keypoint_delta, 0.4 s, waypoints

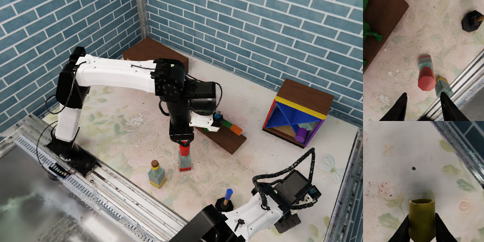R 305 766 247, 47 87 14, 35 -3 -94, 33. L 9 637 440, 13 99 1, -2 2 -100, 49. Camera 817, 0 78 62, 100 0 0

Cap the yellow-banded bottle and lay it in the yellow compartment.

R492446516484513471502494532 L396456563570490536516484536
